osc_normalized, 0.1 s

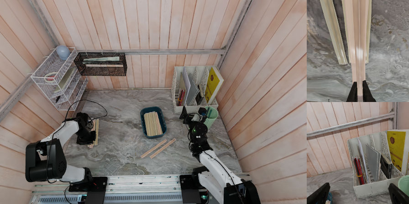R 333 -286 259, 100 -8 4, -7 -97 -21, 91. L 224 338 58, -1 0 -100, 18 -98 0, 9. Camera -122 -53 885, 63 -1 -77, -2 -100 0

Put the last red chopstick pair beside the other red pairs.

[0.000, 0.000, 0.000, 0.000, 0.000, 0.000, -1.00, -0.002, -0.013, 0.062, 0.000, 0.000, 0.000, 0.96]
